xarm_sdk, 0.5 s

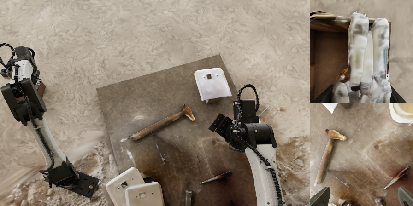R 330 -190 228, 27 14 -95, -27 -94 -21, 92. L 330 722 9, -11 41 -90, 97 25 -1, 67. Camera -4 0 1064, 39 10 -91, 32 -95 4
right.set_servo_cartesian([330.2, -190.3, 227.7, -167.6, -12.8, -18.6])
right.set_gripper_position(830)
left.set_servo_cartesian([330.0, 721.5, 9.2, -179.7, -25.2, 104.2])
left.set_gripper_position(607)

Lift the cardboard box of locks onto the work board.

right.set_servo_cartesian([330.0, -190.3, 227.6, -167.6, -12.8, -18.5])
right.set_gripper_position(838)
left.set_servo_cartesian([330.6, 720.5, -3.6, -179.6, -24.3, 103.1])
left.set_gripper_position(471)
